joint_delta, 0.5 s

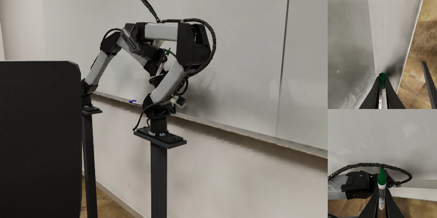R joints 91 45 49 -57 69 70, 155 -155 277, 93 23 -28, 13 -94 -32, 13. L joints -63 126 90 -38 -28 30, 284 -72 20, 52 0 -85, -85 -3 -52, 14. Camera -624 -1083 330, 63 75 -22, 77 -64 0

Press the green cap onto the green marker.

R500500500500500500487 L502450490492504501486
